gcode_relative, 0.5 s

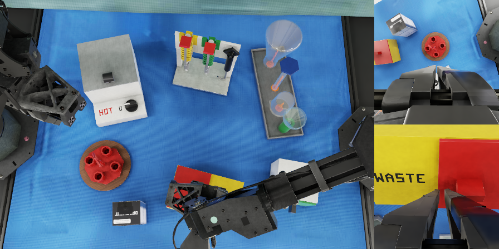R -123 -40 84, 27 -6 -96, 22 98 -1, 4. L -22 228 270, -25 -4 -97, 37 92 -13, 0. Camera -180 4 819, 27 0 -96, 3 -100 1

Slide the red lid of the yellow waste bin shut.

T1 G91 G1 X0.2 Y-1.6 Z3.3
